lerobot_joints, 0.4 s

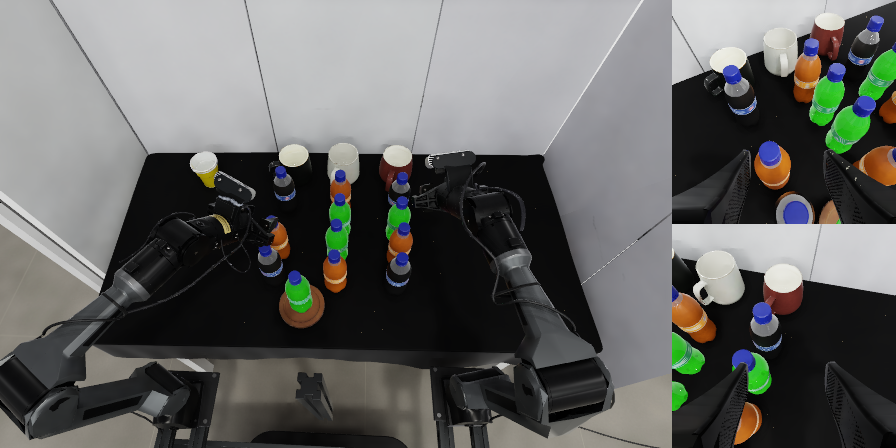R joints 10 75 -66 -3 41 2, 366 -246 249, 72 12 -69, 17 -99 1, 53. L joints -36 68 -60 5 37 -5, 306 118 245, 64 -39 -67, -52 -85 0, 51. Camera -126 -47 912, 52 2 -85, 0 -100 -2
{"right_j1.pos": 10.3, "right_j2.pos": 74.9, "right_j3.pos": -66.3, "right_j4.pos": -3.4, "right_j5.pos": 41.3, "right_j6.pos": 2.4, "right_grip.pos": 53, "left_j1.pos": -35.8, "left_j2.pos": 68.0, "left_j3.pos": -60.1, "left_j4.pos": 5.0, "left_j5.pos": 36.9, "left_j6.pos": -4.9, "left_grip.pos": 52}

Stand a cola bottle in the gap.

{"right_j1.pos": 13.6, "right_j2.pos": 94.0, "right_j3.pos": -76.3, "right_j4.pos": -3.9, "right_j5.pos": 34.5, "right_j6.pos": 3.9, "right_grip.pos": 52, "left_j1.pos": -24.6, "left_j2.pos": 48.4, "left_j3.pos": -45.4, "left_j4.pos": 4.5, "left_j5.pos": 45.2, "left_j6.pos": -5.1, "left_grip.pos": 53}
